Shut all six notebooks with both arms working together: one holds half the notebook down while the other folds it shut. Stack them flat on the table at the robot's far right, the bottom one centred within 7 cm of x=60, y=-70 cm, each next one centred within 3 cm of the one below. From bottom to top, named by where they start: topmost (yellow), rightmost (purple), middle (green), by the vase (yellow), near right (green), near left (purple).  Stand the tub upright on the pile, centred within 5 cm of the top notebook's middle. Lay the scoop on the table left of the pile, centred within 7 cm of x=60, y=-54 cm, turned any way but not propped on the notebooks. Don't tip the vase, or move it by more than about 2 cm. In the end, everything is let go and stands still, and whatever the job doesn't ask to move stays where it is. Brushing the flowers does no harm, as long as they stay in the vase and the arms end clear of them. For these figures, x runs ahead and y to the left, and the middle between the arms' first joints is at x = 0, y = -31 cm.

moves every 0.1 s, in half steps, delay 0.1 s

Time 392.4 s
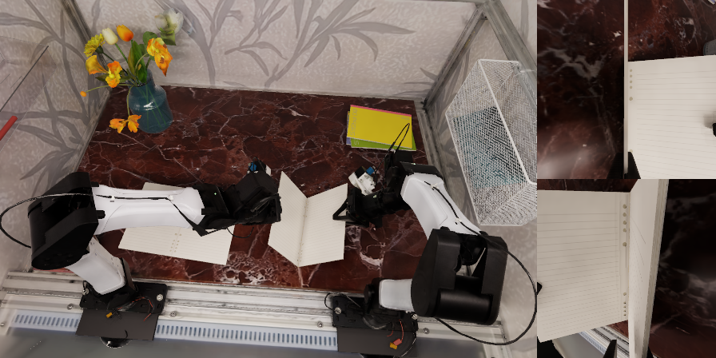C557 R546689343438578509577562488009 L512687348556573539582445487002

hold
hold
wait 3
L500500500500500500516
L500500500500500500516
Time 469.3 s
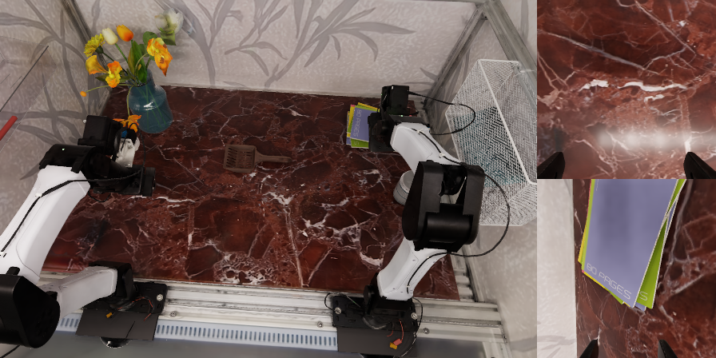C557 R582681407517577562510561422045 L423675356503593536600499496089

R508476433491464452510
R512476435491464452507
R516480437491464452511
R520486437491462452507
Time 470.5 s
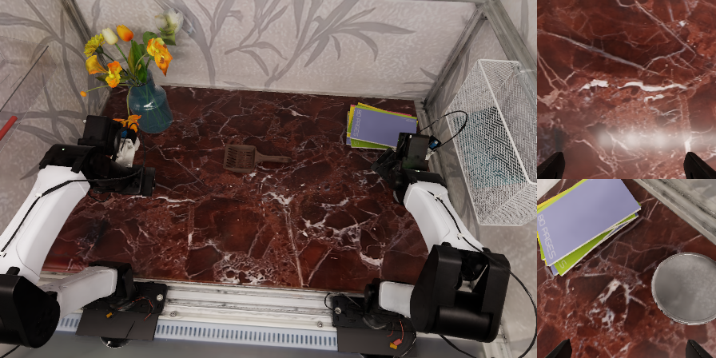C557 R590682374528573562575523439085 L423675356503593536600499496089

R538500472500464466500
R523494491501472476500
R516496497503476480506
R514496499503480484506
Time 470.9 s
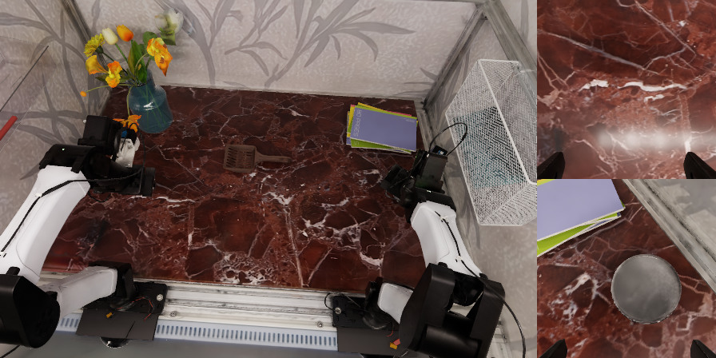C557 R597684367530571564585511448091 L423675356503593536600499496089

R516502493503484486500
R518498495505486488500
R514496499505488488500
R512494499505488490500
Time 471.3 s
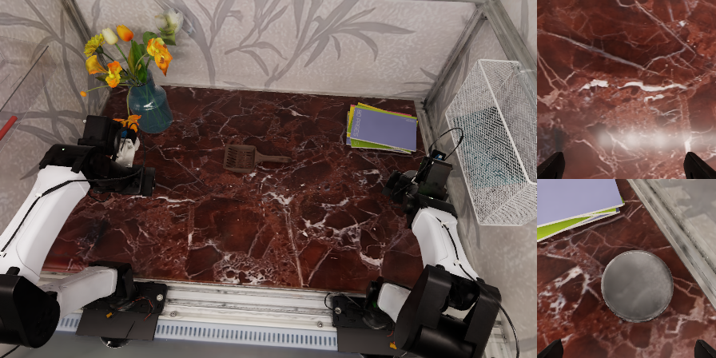C557 R599687365529571564589505454095 L423675356503593536600499496089

R512494499505488490500
R514494499505490490500
R510492501506490492500
R506490506506492494500
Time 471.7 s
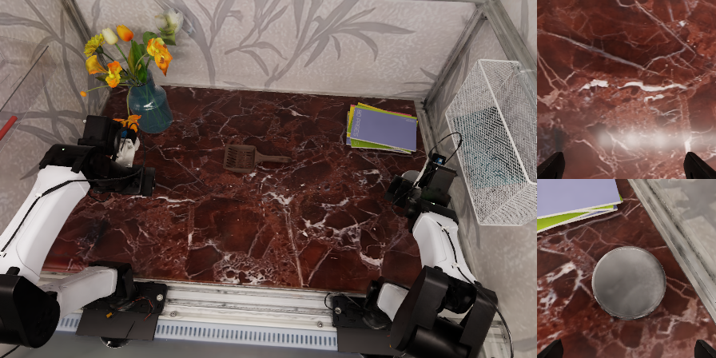C557 R600688363529570565590502457095 L423675356503593536600499495089

R504488508508494496500
R502488508508496496500
R504488506506498496500
R504486506506498498500
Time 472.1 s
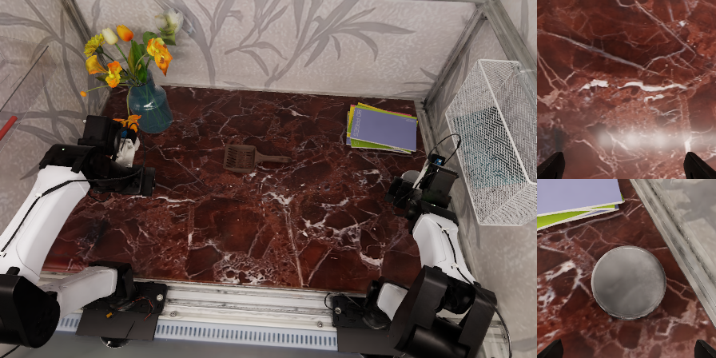C557 R600688363529570566591501459095 L423675356503593536600499495089

R504488506506498498500
R502490506
R500494504
hold
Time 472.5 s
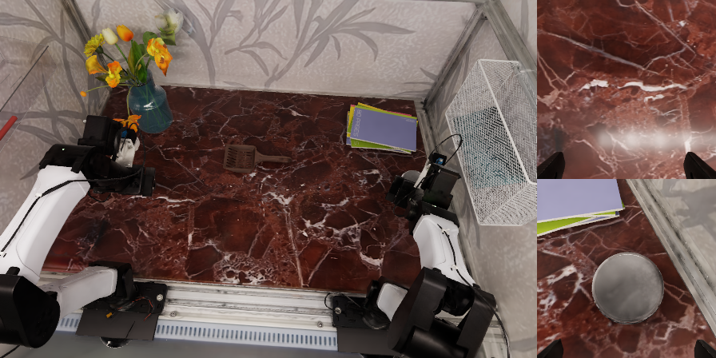C557 R601687364529568568592501460095 L423675356503593536600499495089

hold
hold
R504516508
R507530516
R511546521
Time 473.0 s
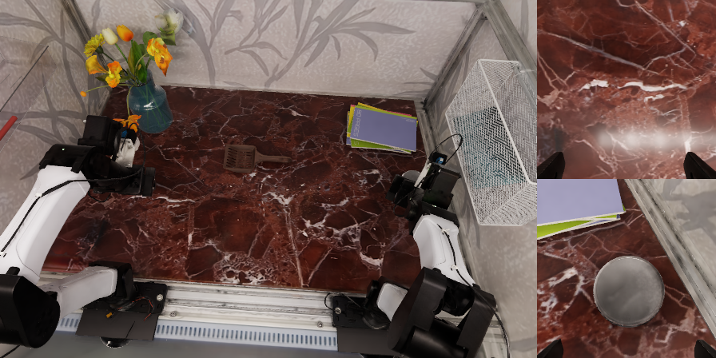C557 R601687365529567569592501460095 L423675356503593536600499495089

R514552525
R516544531
R518536537
R514522527
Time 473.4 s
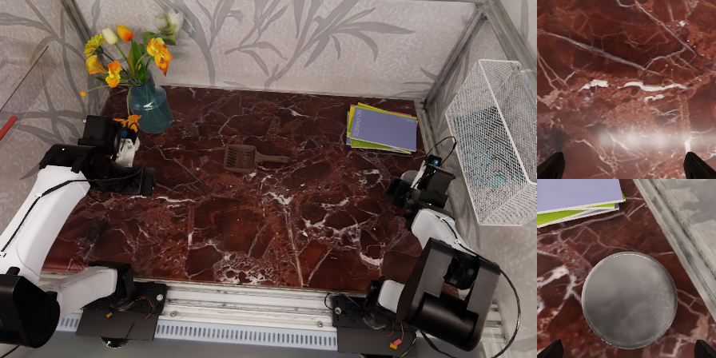C557 R603695368528569567592501460095 L423675356503593536600499495089

R514520525
R514518525
R513524523
R509518517
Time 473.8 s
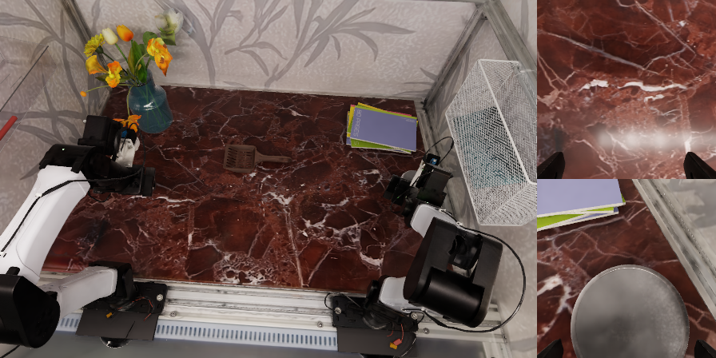C557 R604699372529568568592501460095 L423675356503593536600499495089

R509510517
R509506519
R509512519
R511512519
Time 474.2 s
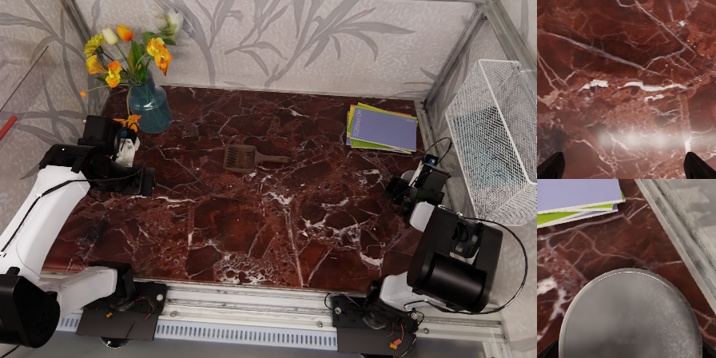C557 R605701373529568568592501460095 L423675356503593536600499495089

R511508521
R511504523
R509500519
R509496516
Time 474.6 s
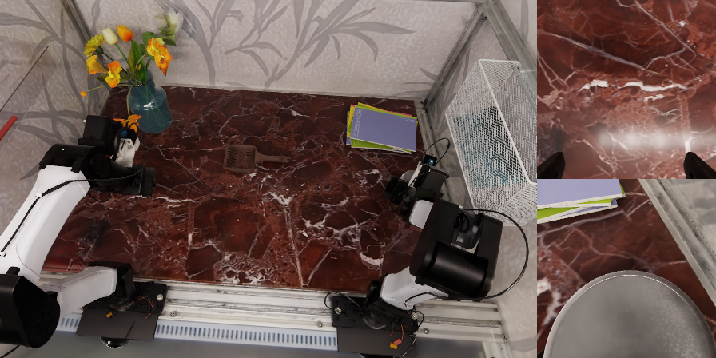C557 R605703374528568567592501460095 L423675357503593536600499495089

R507496512502502500495
R507496512500502500495
R507498510500502500490
R507498510500502500492
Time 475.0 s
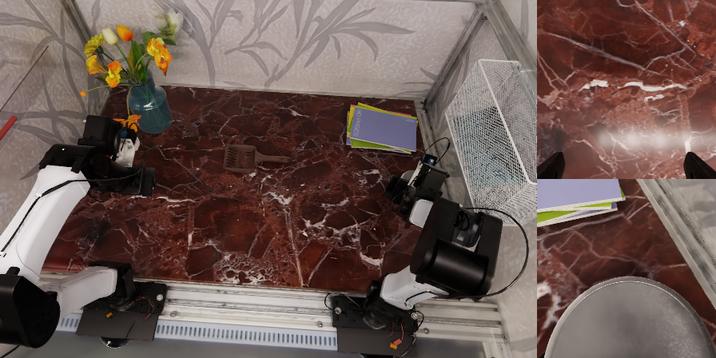C557 R606703375529567568592501460089 L423675357503593536600499495089

R504502506498502500495
R502504502
hold
hold
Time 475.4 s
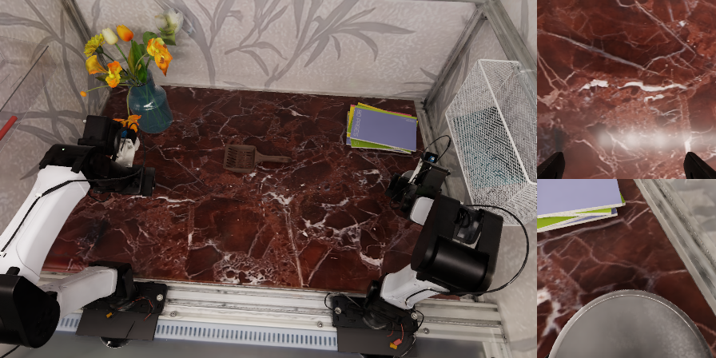C557 R606703377529567568592501460083 L423675357503593536600499495089

R500502498500500500495
R500502498500500500495
R500502498500500500492
R500502498500500500494
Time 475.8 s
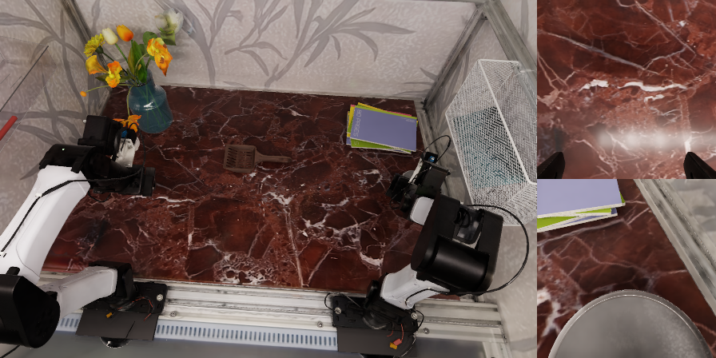C557 R606703377529567568592501460077 L423675357503593536600499495089

hold
hold
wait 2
R498502498500500500495
R498502498500500500505
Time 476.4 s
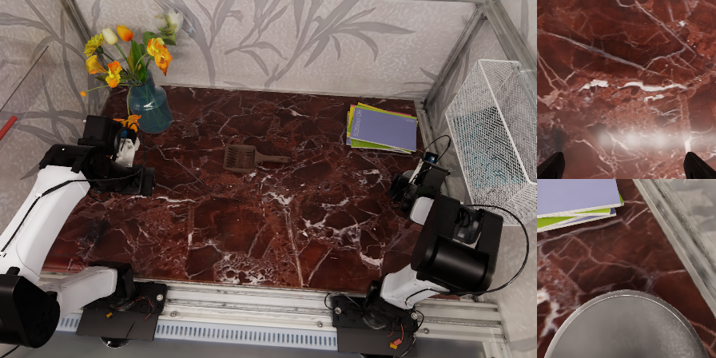C557 R607703376529567568592501460075 L423675357503593536600499495089

hold
hold
hold
hold
hold
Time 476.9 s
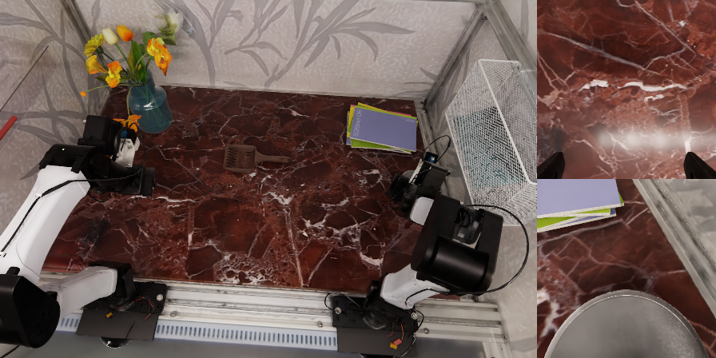C557 R607703376529567568592501460075 L423675357503593536600499495089

hold
hold
R484468501
R468432504
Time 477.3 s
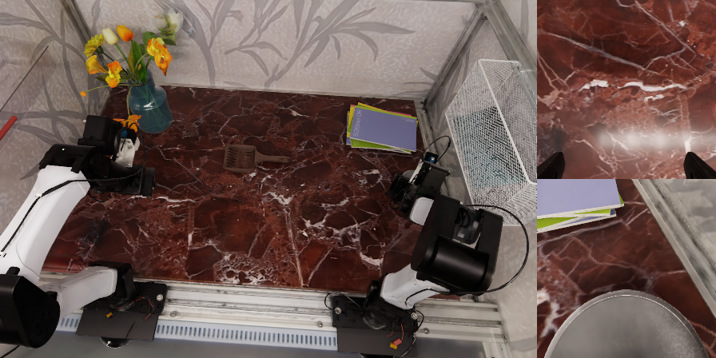C557 R607703376529567568592501460075 L423675357503593536600499495089

R462414534498496502500
R468402572504494500500
R488422595504496498500
R493454593502496500500
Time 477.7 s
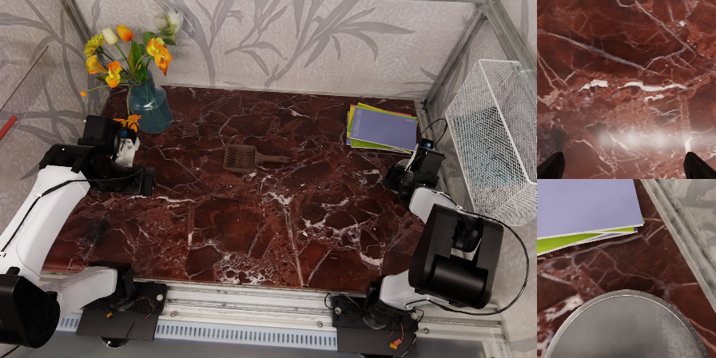C557 R601693382526567569593501464075 L423675357503593536600499495089

R496480574
R498482576500496500500
R499470588504494498500
R501464590508494498500
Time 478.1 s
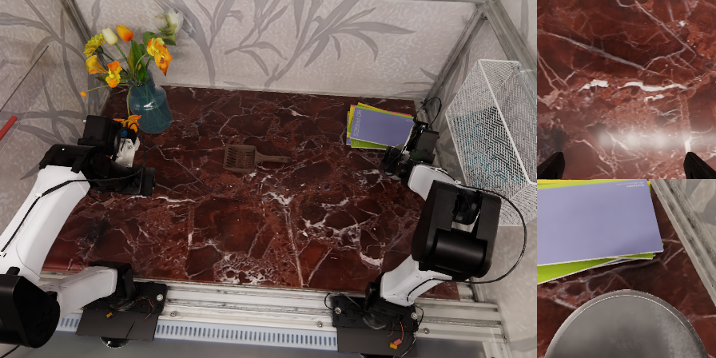C557 R600693394523570567594501466075 L423675357503593536600499495089

R500462594508492498500
R498466594506490498500
R495468590506490498500
R493468593506490498500
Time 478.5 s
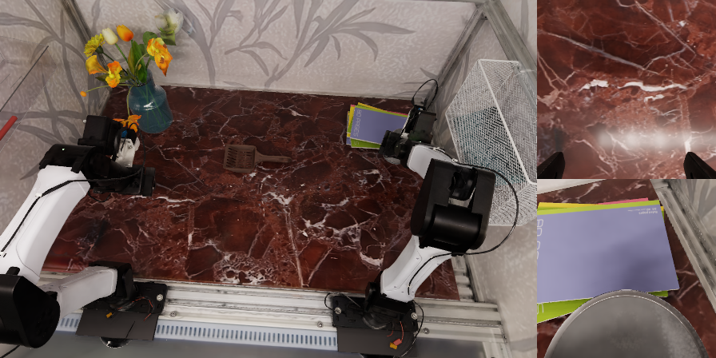C557 R601691407522570568595501468075 L423675357503593536600499495089

R491470593506488498500
R491470589506488498500
R489470591506486498500
R487472593504486498500
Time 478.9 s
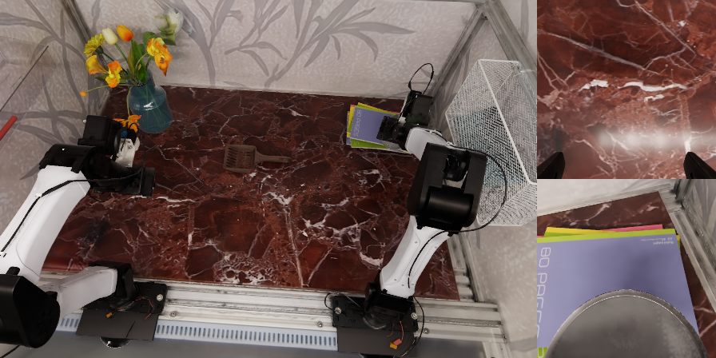C557 R601691420520569569596501471075 L423675357503593536600499495089

R487470589504486498500
R486488575504486498500
R487502555504488498500
R489512547504490498500
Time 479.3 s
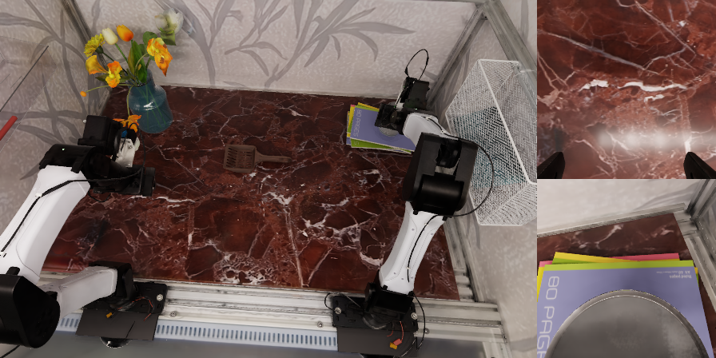C557 R601691432517569570597501475075 L423675357503593536600499495089

R489508545504490498500
R489494545508490498500
R488484543510492497500
R490490531508492500500
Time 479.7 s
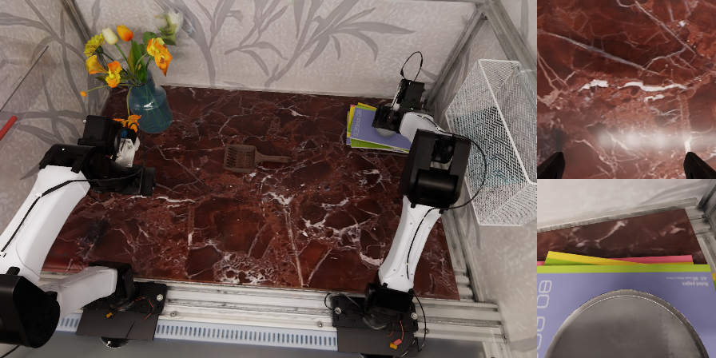C557 R600696435516570569597501477075 L423675357503593536600499495089

R490496527508494500500
R489500523506494500500
R489502521506494500500
R489506517504494500500
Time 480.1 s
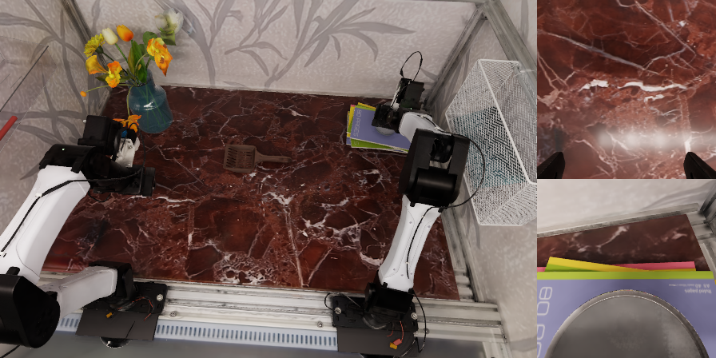C557 R601696437516569571597501477075 L423675357503593536600499495089

R489508515502494500500
R487510513502494500500
R487510511502494500500
R487510511500494500500
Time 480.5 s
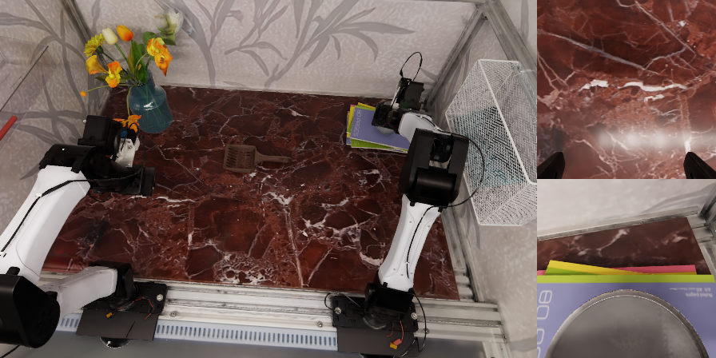C557 R601696438516568572597501477075 L423675357503593536600499495089

R486510509500494500500
R486510509500494500500
R486510509
R486510507
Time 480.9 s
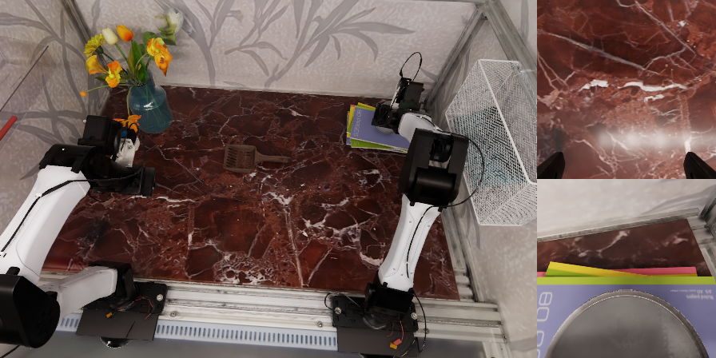C557 R601696438516567572597501477075 L423675357503593536600499495089

R488510505
R490510503
R490510501
R492510498
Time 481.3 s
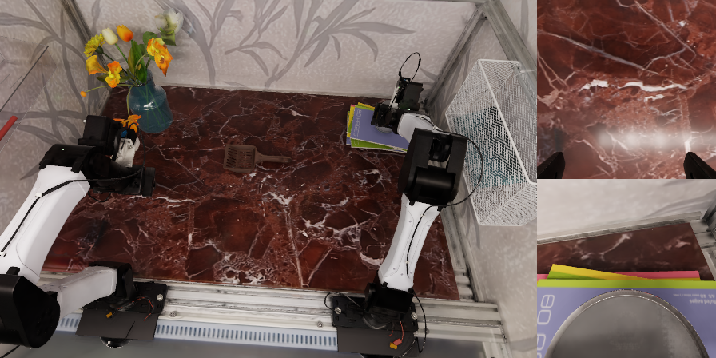C557 R600696439516566573598501479075 L423675357503593536600499495089

R494510496
R494508496
R494508496
R494508496
R496508496
R496508496
R496508494
R496508494
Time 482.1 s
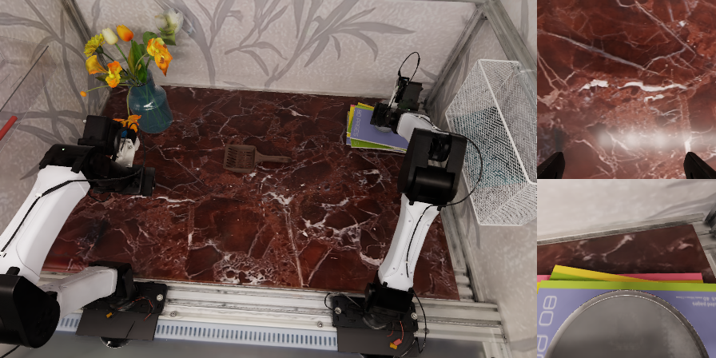C557 R600696440515566573598501479075 L423675357503593536600499495089

R498508494
R498506494496500502514
R498504494496500500510
R500498496498500500517
R514474505506504498510
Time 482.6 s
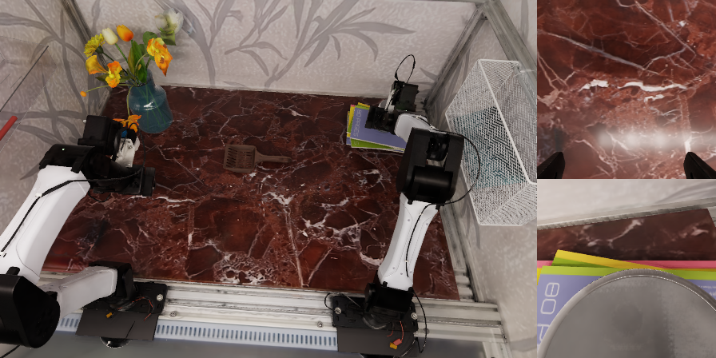C557 R597701438512571570598502482088 L423675357503593536600499495089

R523460511512506495506
R529456512514508493500
R531452514516508493500
R531454514516508493500
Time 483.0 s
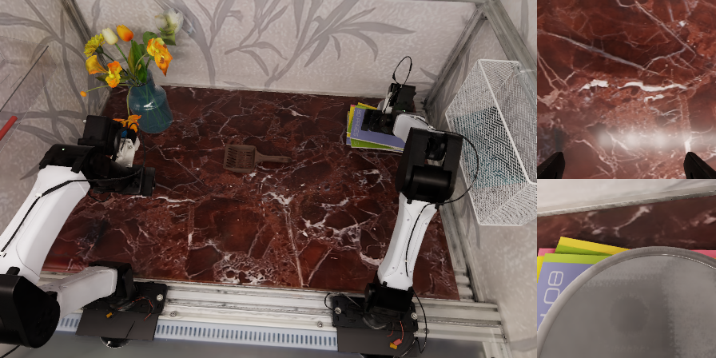C557 R595702437510573568599503483095 L423675357503593536600499495089

R522436495514506493500
R514420473512506495500
R507406453510504495500
R501396448510504495500
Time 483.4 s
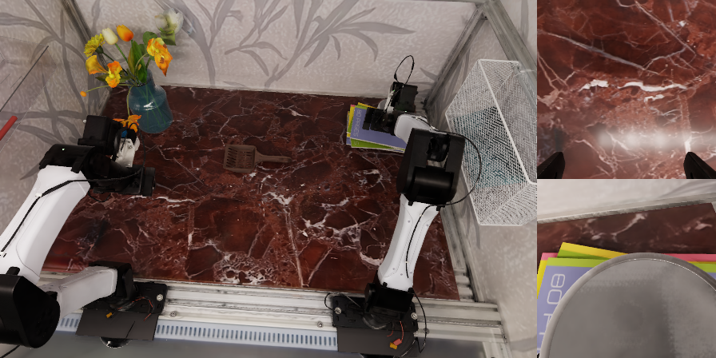C557 R596698436511571570598502482095 L423675357503593536600499495089

R499402446506504498500
R497416442
R494428438
R494434434
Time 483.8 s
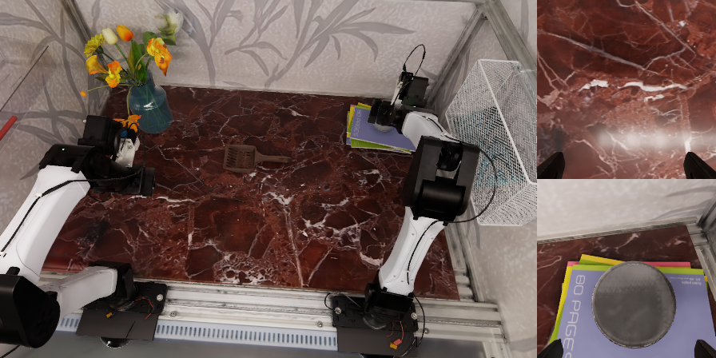C557 R595683430513566574598502482095 L423675357503593536600499495089

R469462442492486496500
R443490453488472493500
R422514461485458491494
R404526466483450491494
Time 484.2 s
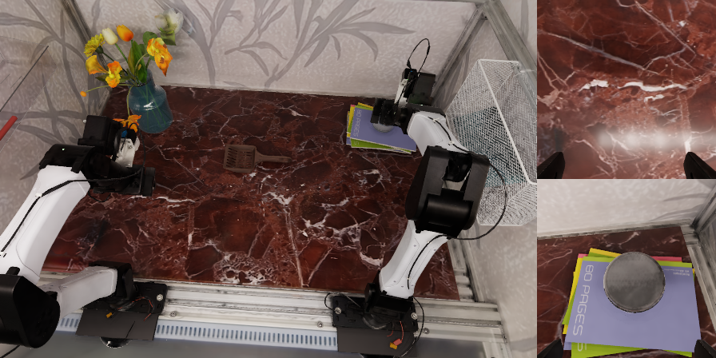C557 R592676423511568573599499487094 L423675357503593536600499495089

R396522466483444491494
R398510468487444491500
R400506468489444491495
R400506466487442491500
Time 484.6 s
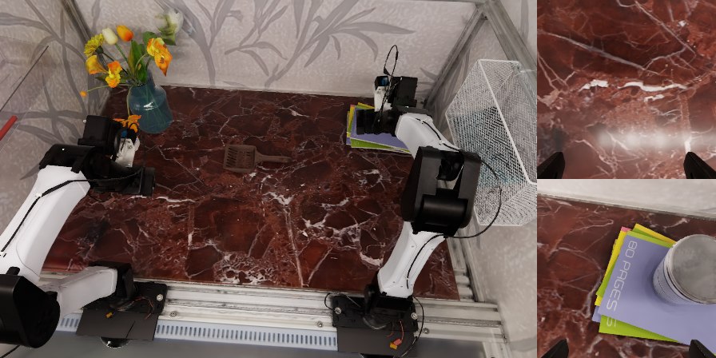C557 R577682420496573568599495512087 L423675357503593537600499495089

R400510464487442491495
R402510464487442491500
R402510468487442491495
R402510470488442493500
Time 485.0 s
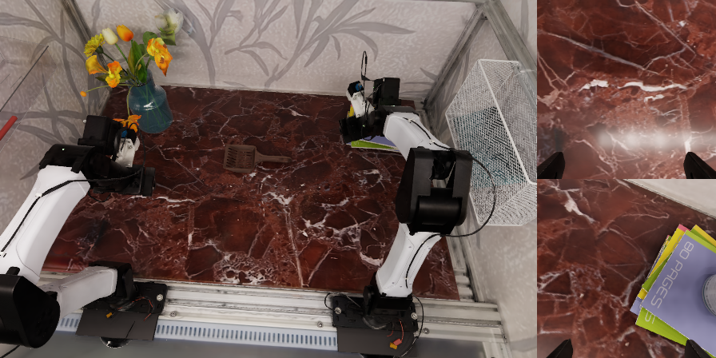C557 R563684415482578560592491538081 L423675357503593537600499495089

R402514472486442493495
R404528470484444493500
R404536464479444491494
R406536461479444491500
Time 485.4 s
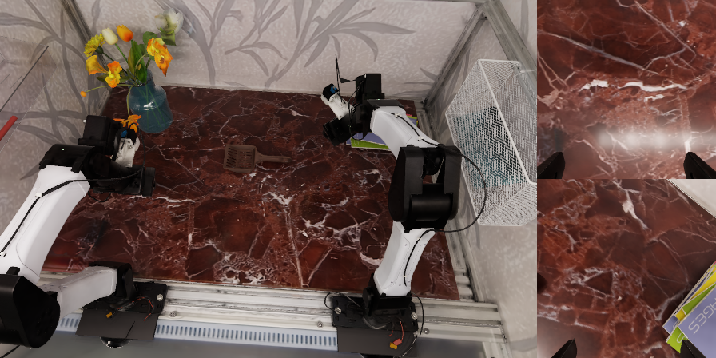C557 R549685413471581551578489562074 L423675357503593537600499495089

R406530463479444491495
R408530461481444491500
R407530459479444491495
R409534453477442491500
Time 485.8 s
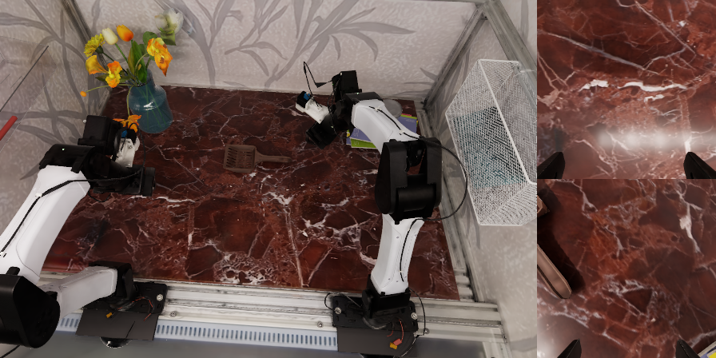C557 R534688410464586538558489581068 L423675357503593537600499495089

R409534453477442491495
R411534451475444491500
R419534449475448491495
R429530450478452493500
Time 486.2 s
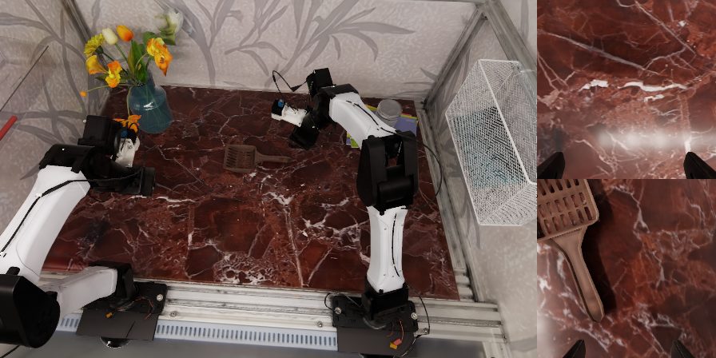C557 R520692408461589523534491594062 L423675357503593537600499495089

R445528449478460493500
R467522456480472495500
R476524461482478497500
R480526463482482497500
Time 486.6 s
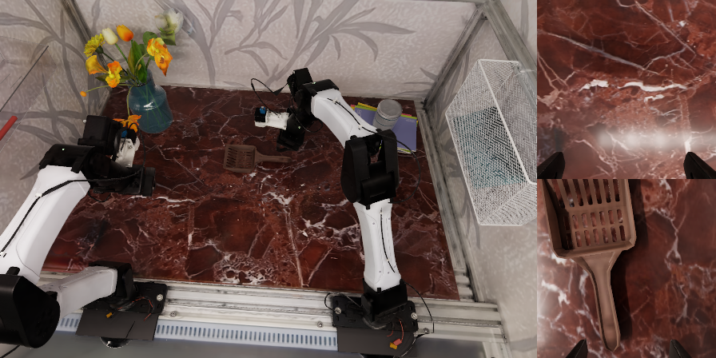C557 R511694406461591512516493598060 L423675357503593537600499495089

R478528467484482499500
R476530467484484499500
R478526467484484499500
R480522471486486499500
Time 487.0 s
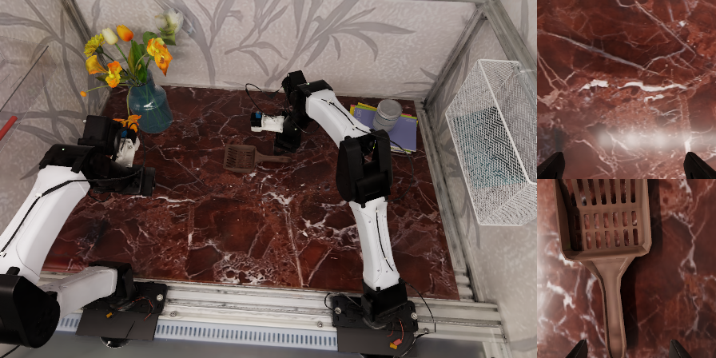C557 R509697404462592508510495599060 L423675357503593537600499495089

R480522471486488499500
R482522469484488499500
R486520471486490499500
R490518473486492501500
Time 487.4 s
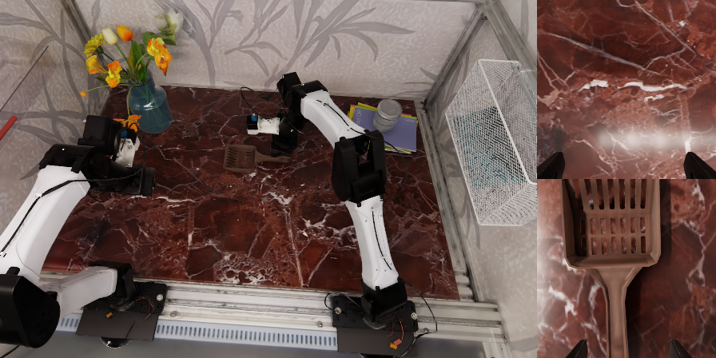C557 R506699404463593505505496600060 L423675357503593537600499495089

R494514472486494501500
R496512474486494501500
R496512474486496501500
R494512474486496501500
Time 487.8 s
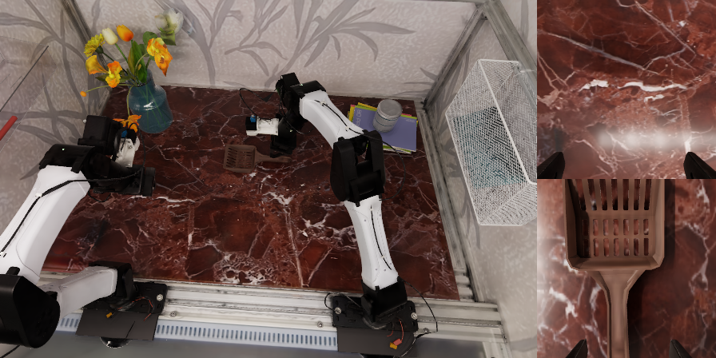C557 R506699403463593504504497600060 L423675357503593537600499495089

R497512478488496501500
R497508484492498500500
R497502490
R498498496
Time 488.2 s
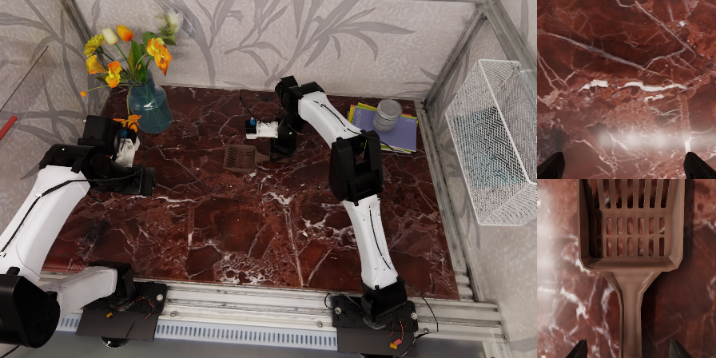C557 R506701401463593499502502600060 L423675357503593537600499495089

hold
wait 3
R500516508502504500500
R501530514502508500500
R501532514500508500500
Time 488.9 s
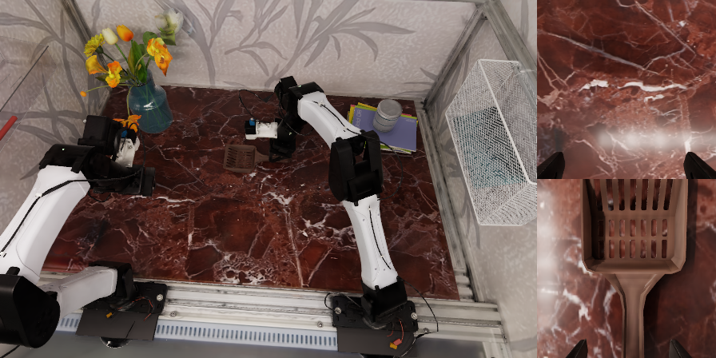C557 R505701400463593498502502600060 L423675357503593537600499495089

R503536512500508500500
R503538510
R504540506
R504536506
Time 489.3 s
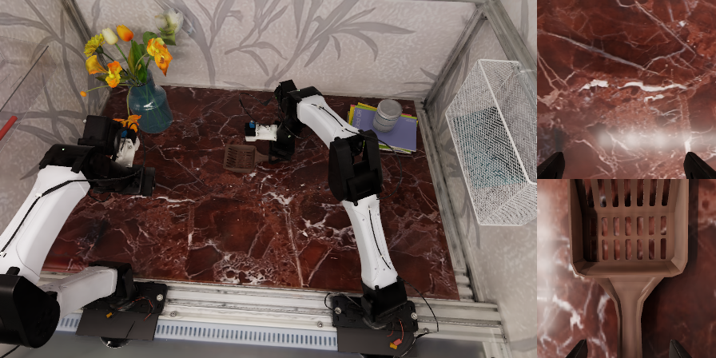C557 R505705401462593499503502600060 L423675357503593537600499495089

R504532508
R504530508
R504532506
R506534504
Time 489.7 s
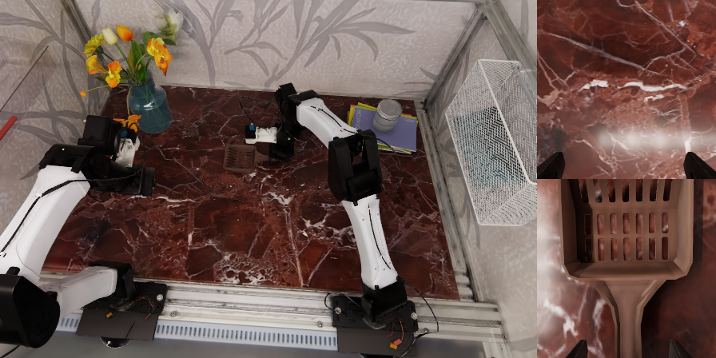C557 R505707401462592500504502600060 L423675357503593537600499495089

R506532504
R504526506
R504520504
R506518504498504498485
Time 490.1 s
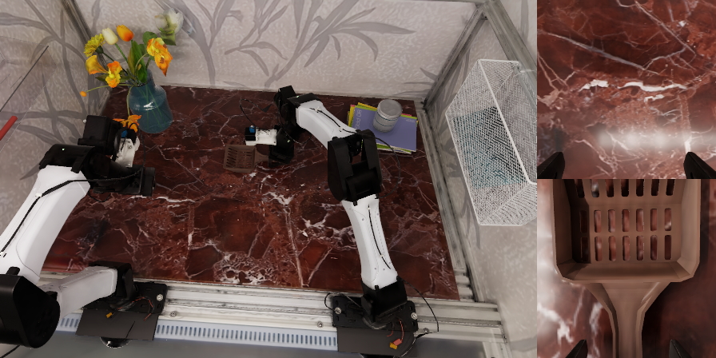C557 R505709401462592500504502600060 L423675357503593537600499495089

R506518502498504498485
R506516502498504498492
R506516502
R506516502
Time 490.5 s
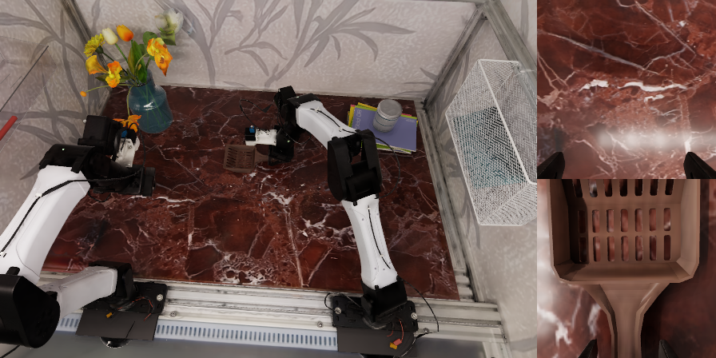C557 R505710402462592500504502600045 L423675357503593537600499495089

R506512502
R506506502500502498478
R504500502502500500478
R502498502502500500488
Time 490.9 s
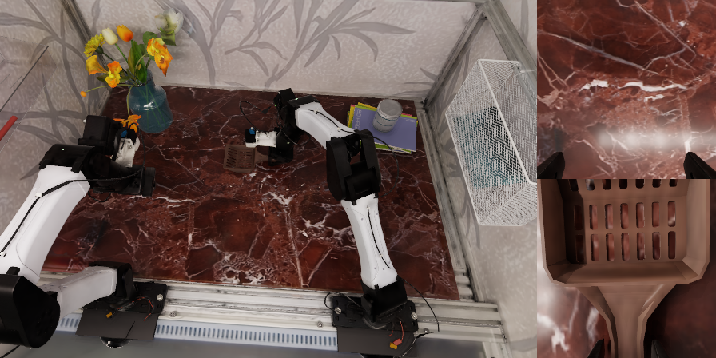C557 R505712401462593499505503600029 L423675357503593537600499495089

R502496502
R500494502
R500494502
R500494502502500500485
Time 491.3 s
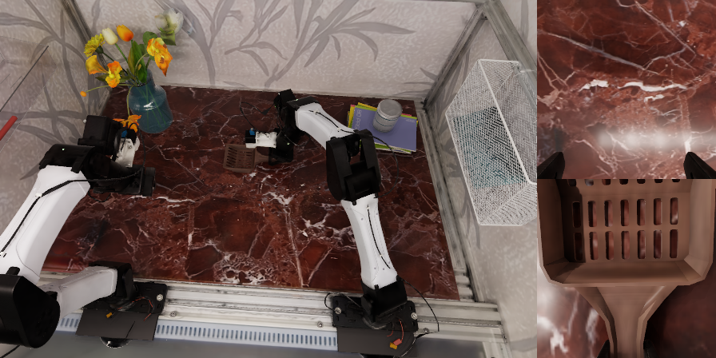C557 R505713401462593499505503600024 L423675357503593537600499495089

R500494502502500500485
R500494502502500500486
R500494502502500500486
R502494502502500500486
R502494502
R500494502
R500494502
R500494502
R500494502
R500494502
R500494502
R500494502
R500496502
R500496502
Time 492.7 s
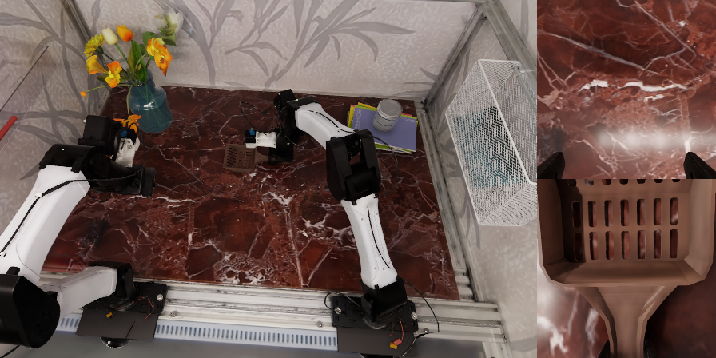C557 R505713401462593499505503600023 L423675357503593537600499495089

R500496500
R500496500
hold
hold
